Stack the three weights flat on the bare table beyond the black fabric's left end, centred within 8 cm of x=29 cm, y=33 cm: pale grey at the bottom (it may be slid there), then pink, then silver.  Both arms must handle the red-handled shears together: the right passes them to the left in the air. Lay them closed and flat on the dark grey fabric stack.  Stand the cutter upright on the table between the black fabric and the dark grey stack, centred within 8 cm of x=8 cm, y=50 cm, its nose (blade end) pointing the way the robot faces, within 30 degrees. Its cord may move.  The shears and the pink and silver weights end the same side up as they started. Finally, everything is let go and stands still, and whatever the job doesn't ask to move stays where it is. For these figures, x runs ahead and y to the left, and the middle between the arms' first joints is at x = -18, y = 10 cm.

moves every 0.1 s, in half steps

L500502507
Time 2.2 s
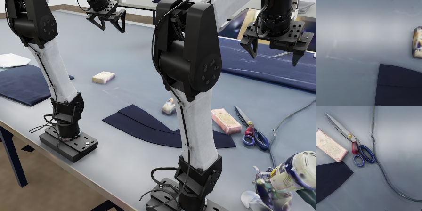C529 R573549404532586539578500437095 L460552485527589537582499442095

L499512532497498502500
L497526564496494505500
L493542605494492509500
L482554639497490509500
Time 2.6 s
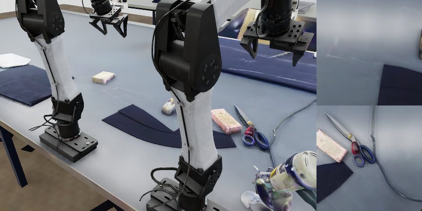C529 R573549404532586539578500437095 L460559494522593531584498445095

L469568664497490509500
L453590675497490509500
L438610678497490509500
L423628671495490511500
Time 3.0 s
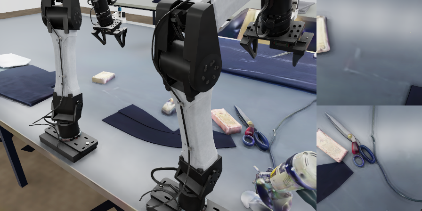C529 R573549404532586539578500437095 L452578520514596523588498453095

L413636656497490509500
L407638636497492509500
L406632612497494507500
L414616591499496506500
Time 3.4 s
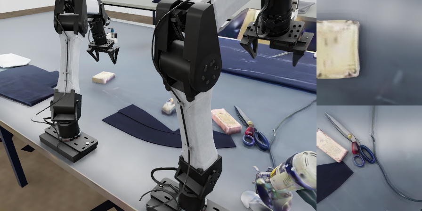C529 R573549404532586539578500437095 L437603539509598515591499459095

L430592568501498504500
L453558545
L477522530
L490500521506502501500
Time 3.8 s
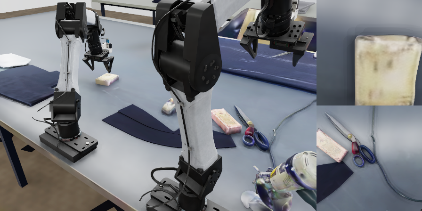C529 R573549404532586539578500437095 L430614544507599514592499460095

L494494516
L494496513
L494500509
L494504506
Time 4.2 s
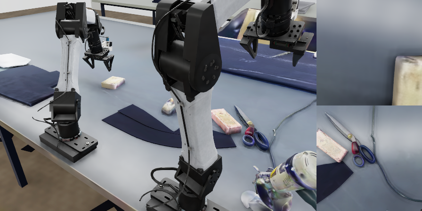C529 R573549404532586539578500437095 L430613546507598516592500460094

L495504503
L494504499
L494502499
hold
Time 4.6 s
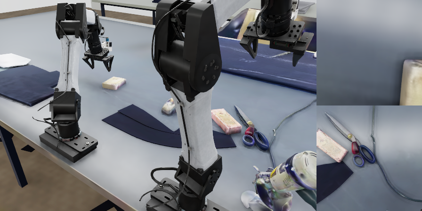C529 R573549404532586539578500437095 L430613547507598516592500460094

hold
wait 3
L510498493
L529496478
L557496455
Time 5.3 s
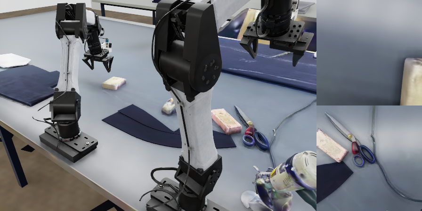C529 R573549404532586539578500437095 L430616544506599513592499460094

L576490430
L592470425509502499500
L582458439516500499500
L556460461518496498500
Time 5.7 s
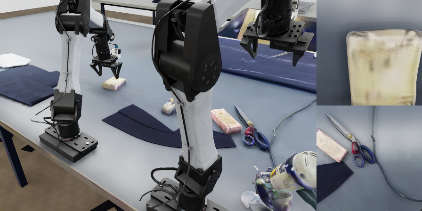C529 R573549404532586539578500437095 L443616530506599510590499456094

L527472487515494497500
L511482502512494497500
L505484504509494499500
L506484501509496499500
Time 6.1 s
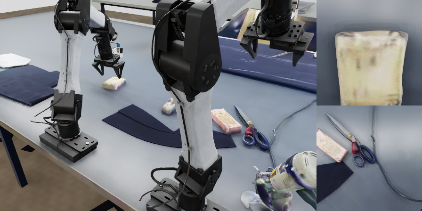C529 R573549404532586539578500437095 L444615530507599513590500457094

L504484499506496498500
L506482498506496498500
L504480499506498498500
L503484501
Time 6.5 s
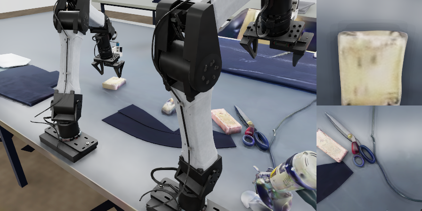C529 R573549404532586539578500437095 L444614530507599515591500459094

L501492502
L500500500
L501504497
L501506497
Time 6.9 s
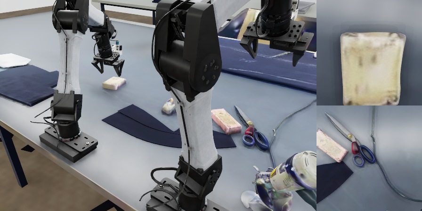C529 R573549404532586539578500437095 L444613530507598517591500459094

L502504499
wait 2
L503510505
L507516510
L511532517
L514546522
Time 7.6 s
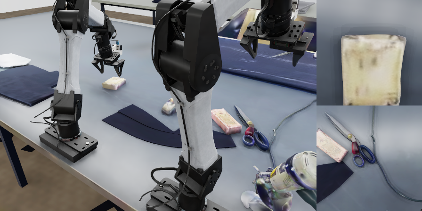C529 R573549404532586539578500437095 L445613530507598517591501459094

L515548519
L511550517
L507542514
L507540514
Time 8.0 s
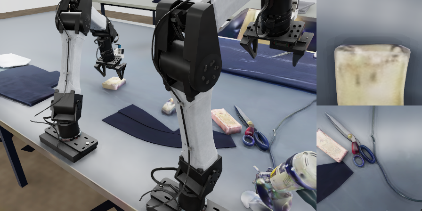C529 R573549404532586539578500437095 L446618533507598518591501459094

L506538508
L505542504
L506542501
L504544499494502502500
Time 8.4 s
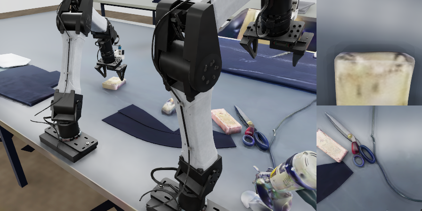C529 R573549404532586539578500437095 L446620534508598519591501459094

L504540499494502502500
L503540498494502502500
L505540497494502502500
L505536497494502502500
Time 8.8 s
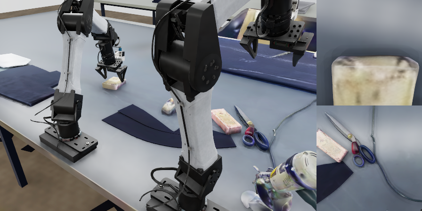C529 R573549404532586539578500437095 L447622535508598519591501459094

L504534495494502502500
L504530495494502502500
L501528494494502502500
L501528494494502502500
